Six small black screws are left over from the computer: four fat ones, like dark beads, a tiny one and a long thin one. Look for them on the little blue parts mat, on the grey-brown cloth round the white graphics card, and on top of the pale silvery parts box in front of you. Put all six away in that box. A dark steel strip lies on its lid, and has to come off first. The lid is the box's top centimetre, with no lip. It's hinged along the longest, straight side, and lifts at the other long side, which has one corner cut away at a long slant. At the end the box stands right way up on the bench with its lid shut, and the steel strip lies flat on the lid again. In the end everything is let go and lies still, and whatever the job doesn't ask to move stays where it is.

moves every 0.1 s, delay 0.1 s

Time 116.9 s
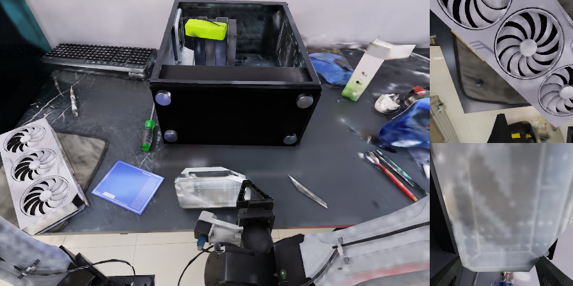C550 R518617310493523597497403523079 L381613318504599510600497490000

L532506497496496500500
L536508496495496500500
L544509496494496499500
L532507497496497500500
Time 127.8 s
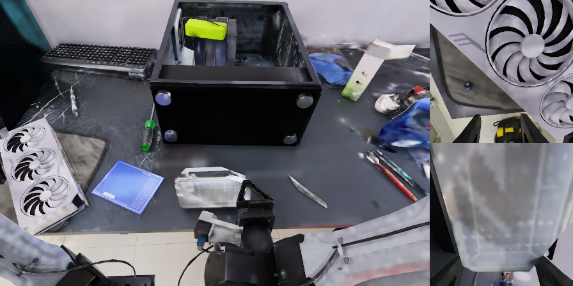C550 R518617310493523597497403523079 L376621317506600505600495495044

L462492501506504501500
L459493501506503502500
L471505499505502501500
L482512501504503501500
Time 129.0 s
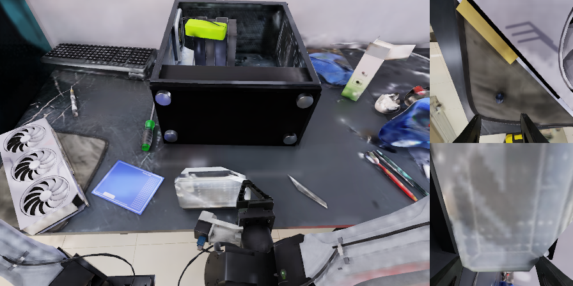C550 R518617310493523597497403523079 L364631317504600508600496491044

L499509497
L499509496
L499506496
L498503497
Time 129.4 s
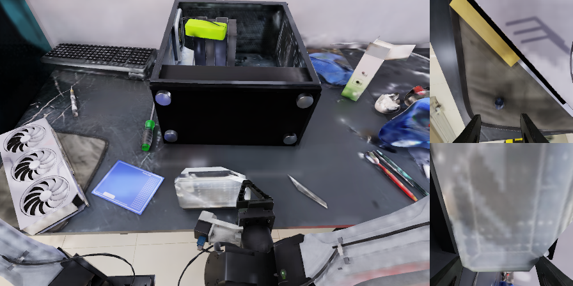C550 R518617310493523597497403523079 L364634317505600508600496491044

L498501497
L498500497
L498500497
L498500497
L498500498
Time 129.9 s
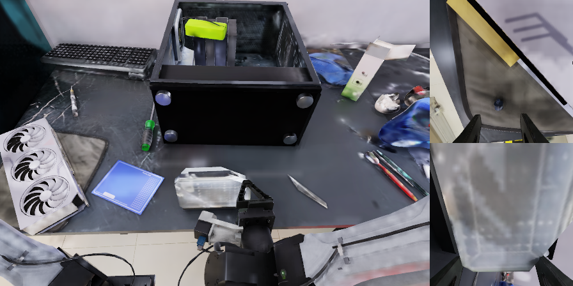C550 R518617310493523597497403523079 L364634317505599509600496491044

hold
hold
hold
hold
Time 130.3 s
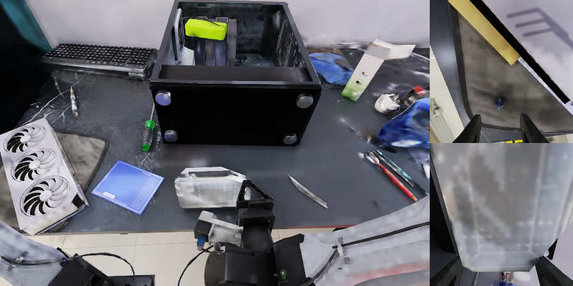C550 R518617310493523597497403523079 L364634316506599510599495490044

hold
L499505500500499500495
L499509500500499500495
L500512499499499499493
L501511498499499498495
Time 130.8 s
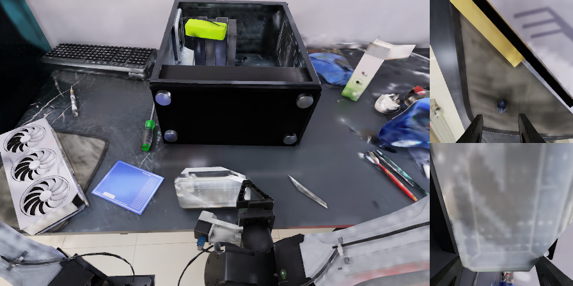C550 R518617310493523597497403523079 L363636317505599510599496490038

L500509499
L500508499
L501509500
L502507499
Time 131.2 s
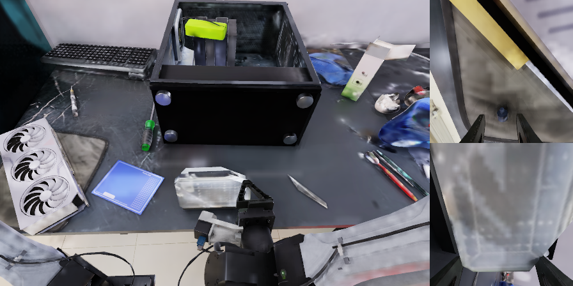C550 R518617310493523597497403523079 L363639317506599510599495491036

L502505499
hold
hold
hold
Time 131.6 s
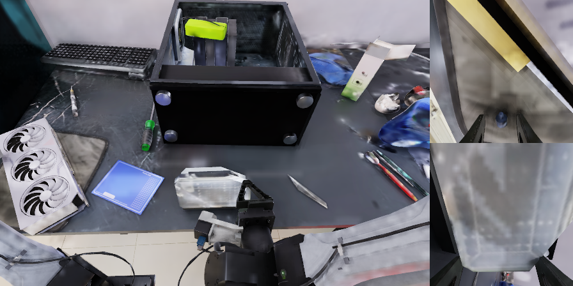C550 R518617310493523597497403523079 L363640316506599510599495491036

L501500500500500500495
L501500500500500500495
L500500500500500500492
L500500500500500500492
L500499500500500500492
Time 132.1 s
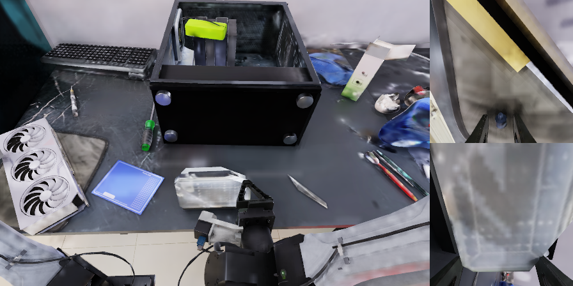C550 R518617310493523597497403523079 L363640316506599510599495491025

L500499500500500500492
L500499500500500500492
L500499500500500500492
L500500500500500500493
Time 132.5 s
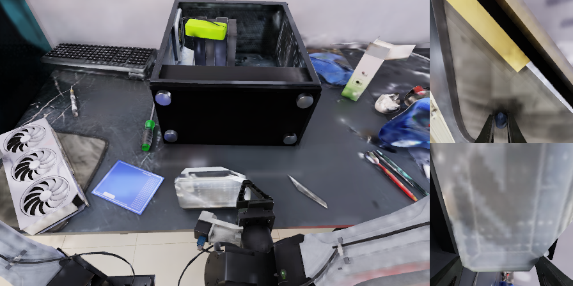C550 R518617310493523597497403523079 L363640316506599510599495491013

L500499500500500500494
L500500500500500500495
L500500500500500500495
L500499500500500500495
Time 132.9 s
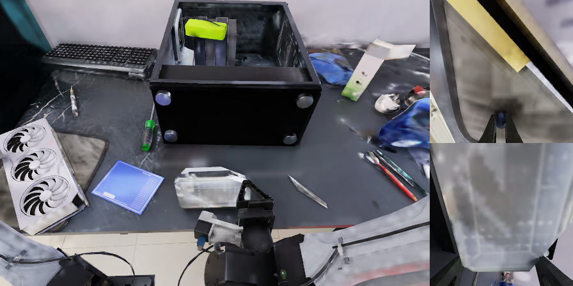C550 R518617310493523597497403523079 L363640316506599510599495491011

L500500500500500500506
hold
L494482504502500504500
L488464507504500507500
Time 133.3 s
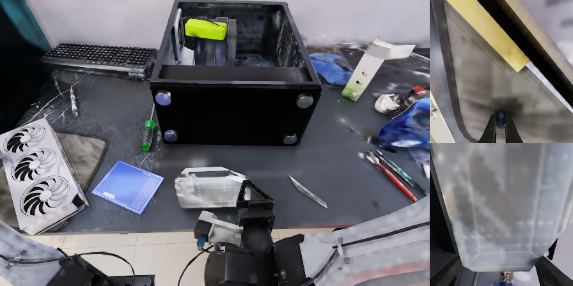C550 R518617310493523597497403523079 L363640316506599510599495491011

L489451506503500506500
L489440506503500507500
L492441505503500506500
L495447503502500504500
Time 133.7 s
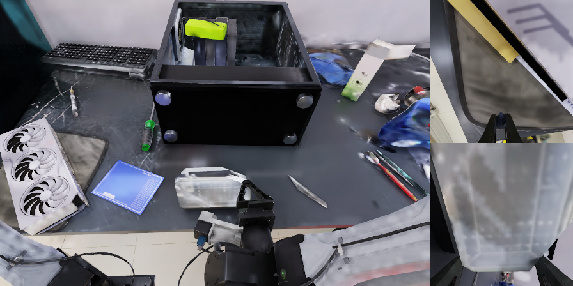C550 R518617310493523597497403523079 L364630316509599508599492491011

L495462503502500504500
L492473505503500505500
L493480504503500506500
L493481504503500506500
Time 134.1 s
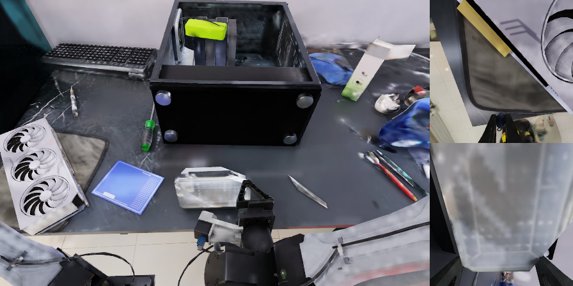C550 R518617310493523597497403523079 L364625316510599507599490491011

L493482504503500506500
L494482504503500505500
L494483504503500505500
L495486503502500504500
L498493501
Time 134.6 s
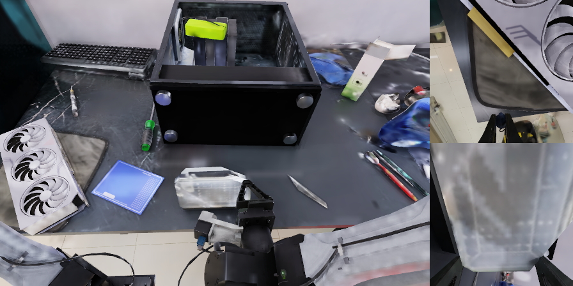C550 R518617310493523597497403523079 L363621317506599510599495491011

hold
hold
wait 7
L515502500
L530501500498499500500
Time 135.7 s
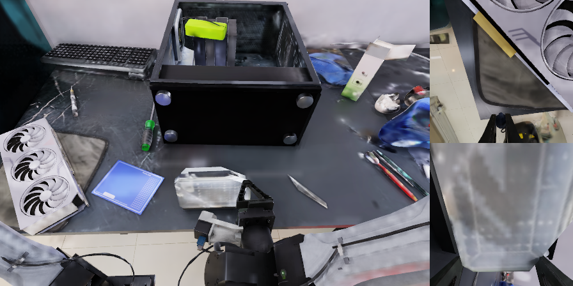C550 R518617310493523597497403523079 L363620317506599510599495491011

L529501498
L533500502
L537504501497498501500
L546506499496498499500
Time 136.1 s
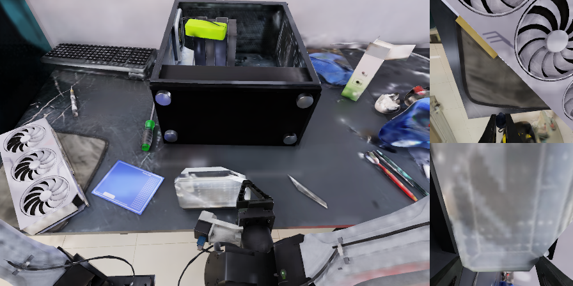C550 R518617310493523597497403523079 L373619316506599509600495492011

L534504500496498500500
L533504499496497500500
L537506497496497501500
L545506497495497500500
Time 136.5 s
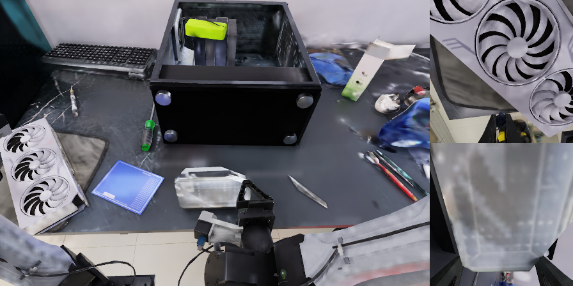C550 R518617310493523597497403523079 L386619317506600507600494492011

L533504498496497501500
L532505498496497501500
L537508496495496500500
L544508496495497500500
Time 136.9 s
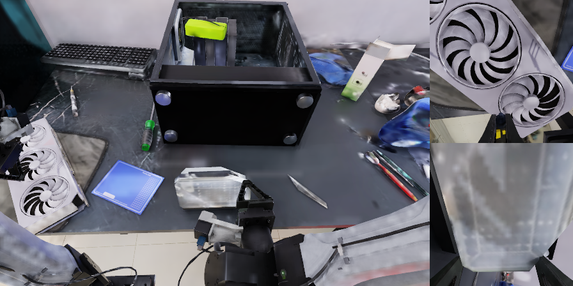C550 R518617310493523597497403523079 L398618318506600505600495493011

L532506497497497501500
L531506496496496501500
L536507496495496501500
L543508497495496500500
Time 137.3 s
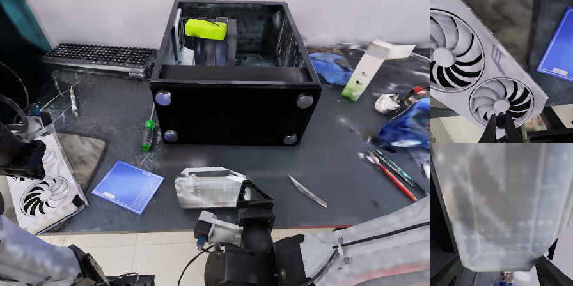C550 R518617310493523597497403523079 L409618318505600504600495493011

L532507496496496500500
L531507495495495501500
L536508496495496501500
L543508496494496501500
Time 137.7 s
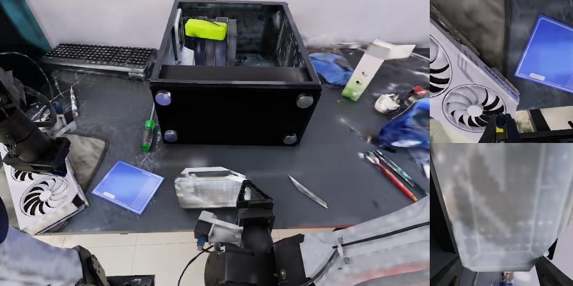C550 R518617310493523597497403523079 L421618320505600503600496494011

L531507495495495501500
L530508495495495501500
L534508496495495501500
L541508496495496501500
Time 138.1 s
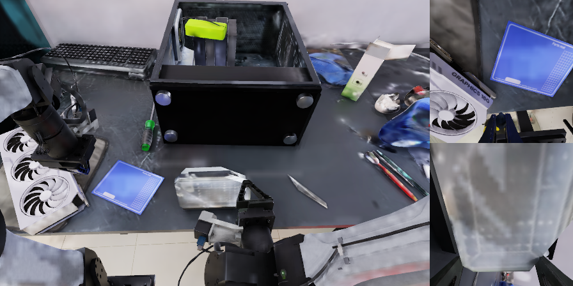C550 R518617310493523597497403523079 L433618322505600501600495494011

L529508495495495502500
L528508495495494502500
L532508496495495502500
L539508498495496502500
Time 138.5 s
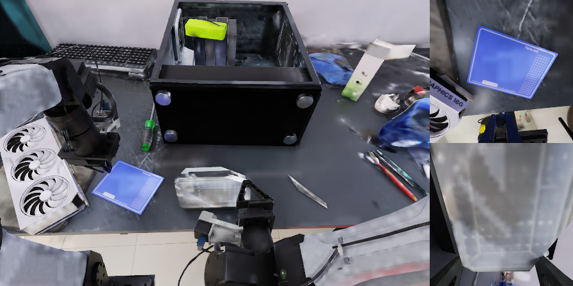C550 R518617310493523597497403523079 L445618322506600500600494495011

L528508498495496502500
L528507501495495503500
L532505504496495503500
L540504507497496502500
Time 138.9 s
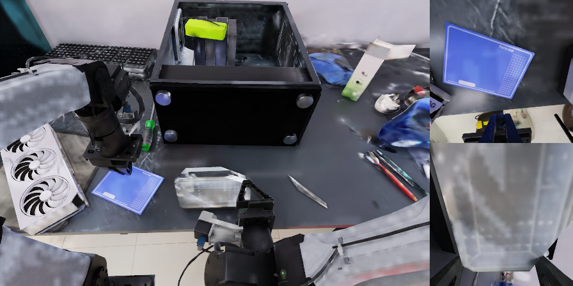C550 R518617310493523597497403523079 L457619322506600496600494495011

L528504505498495502500
L529504504498495502500
L534504505497496502500
L542504506497497502500
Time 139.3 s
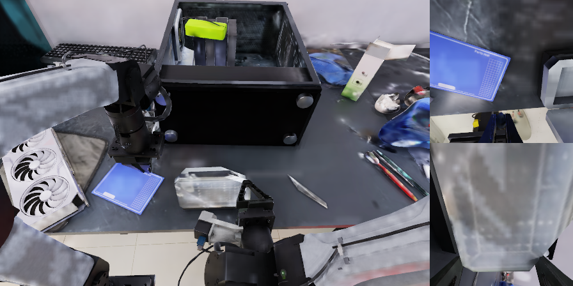C550 R518617310493523597497403523079 L468619323505600495600495497011

L530505504497496502500
L531505503497495502500
L535504503496496502500
L544505503496497502500
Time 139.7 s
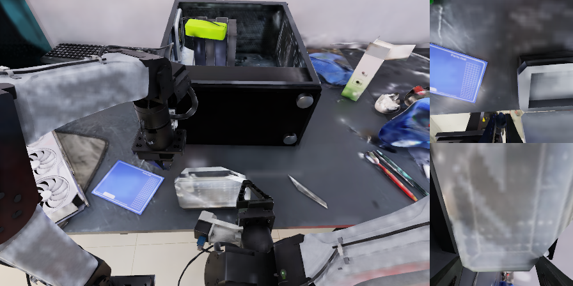C550 R518617310493523597497403523079 L479618325504600493600496498011

L533506501496497501500
L533506501496496501500
L536505501495496502500
L542506501495497501500
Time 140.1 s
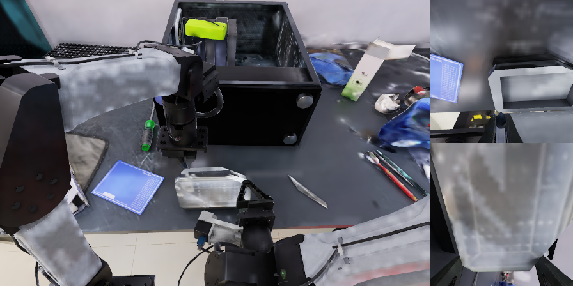C550 R518617310493523597497403523079 L490618326503599490600497500011

L534519498496497501500
L523528497497497501500
L513528496497497502500
L505529493496498503500
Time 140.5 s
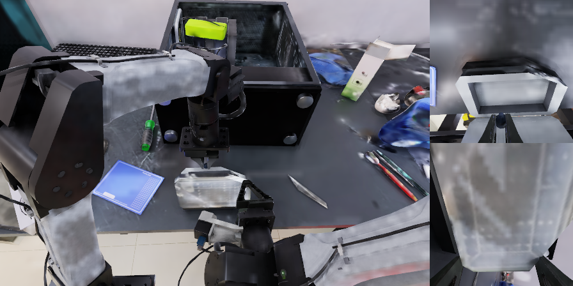C550 R518617310493523597497403523079 L500621327505599489600495502011

L500531490495499504500
L498531489495500504500
L498529489495500504500
L498526490496501504500
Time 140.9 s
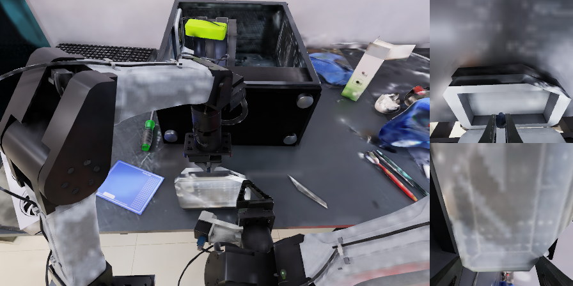C550 R518617310493523597497403523079 L500626327505599488600495503011

L498524490496501504500
L498524490496501504500
L497525490496501504500
L497525490496501504500
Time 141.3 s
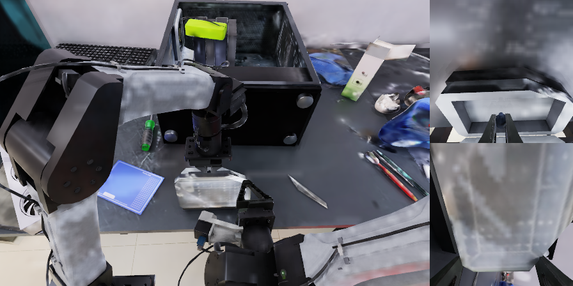C550 R518617310493523597497403523079 L501629326506599489600495503011

L497522489496501504500
L497518490496501504500
L497516490496500504500
L497516491496500504500
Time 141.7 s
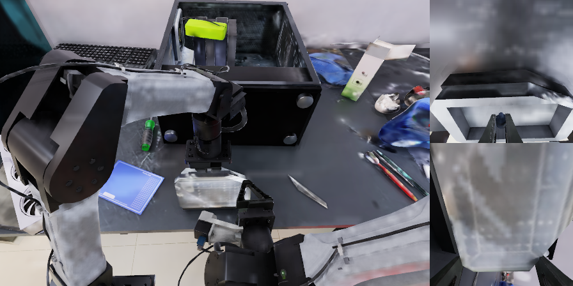C550 R518617310493523597497403523079 L500631326505599488600495503011

L497516491496500504500
L497516491496501504500
L497514492497501503500
L499507496
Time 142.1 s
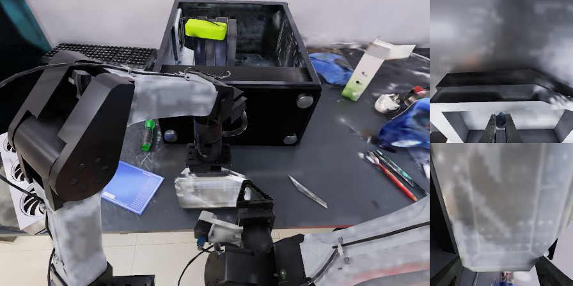C550 R518617310493523597497403523079 L500634324503599485600498502011

hold
hold
hold
hold
L500500500500500500516
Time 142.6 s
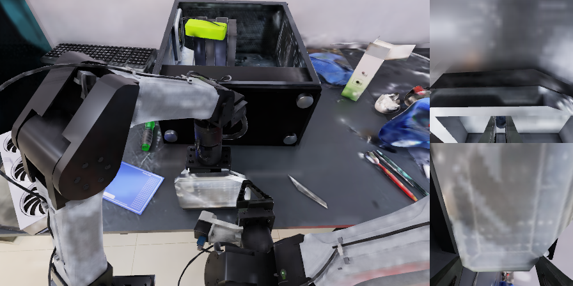C550 R518617310493523597497403523079 L500635324502599485600498502011

L500500500500500500516
L500500500500500500509
hold
hold
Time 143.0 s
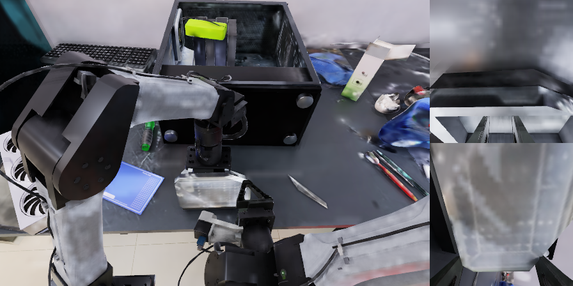C550 R518617310493523597497403523079 L500635324502599485600498502026

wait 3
L502486506502499498500
L504472513504498496500
L506467517506498495500
L506457519507499495500
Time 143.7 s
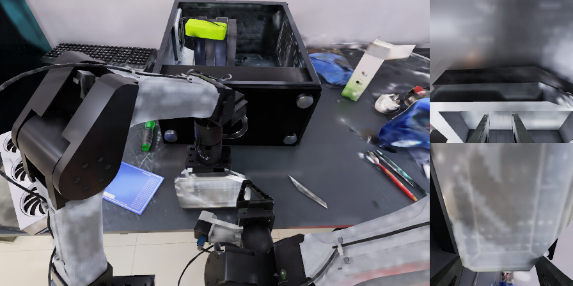C550 R518617310493523597497403523079 L501632324503599485600498502026

L502451514506499496500
L490455512507499496500
L479462511508499496500
L465474508507499497510
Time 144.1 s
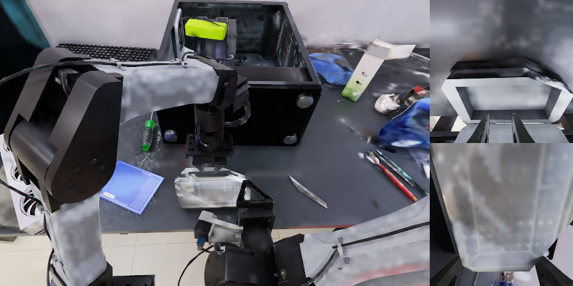C550 R518617310493523597497403523079 L499622326504599487600496504026

L456485504506500499510
L451494500506501501505
L464494502506502501500
L464492502506503501506
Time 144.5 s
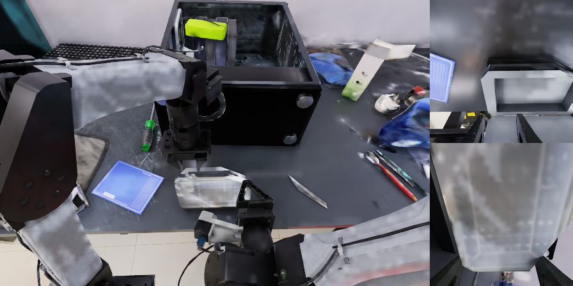C550 R518617310493523597497403523079 L487621324505599489600496506035

L460492502507503501506
L451492500507502501500
L463491502507502501500
R501499502498501501490 L464490501507503502506
